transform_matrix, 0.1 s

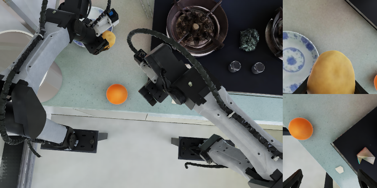R 206 -42 165, 21 28 -94, 76 -65 -2, 93. L 360 154 105, 22 -30 -93, -77 -64 2, 59. Camera 49 -9 816, 18 1 -98, 7 -100 0
right matrix: 0.612 0.762 0.213 0.206 0.709 -0.648 0.278 -0.042 0.350 -0.019 -0.937 0.165; gripper: 0.093
left matrix: 0.598 -0.771 0.221 0.360 -0.712 -0.637 -0.295 0.154 0.369 0.019 -0.929 0.105; gripper: 0.059

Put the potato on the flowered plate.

right matrix: 0.570 0.801 0.184 0.197 0.754 -0.599 0.270 -0.012 0.326 -0.016 -0.945 0.144
left matrix: 0.625 -0.736 0.261 0.390 -0.680 -0.677 -0.282 0.181 0.384 -0.001 -0.923 0.112; gripper: 0.051
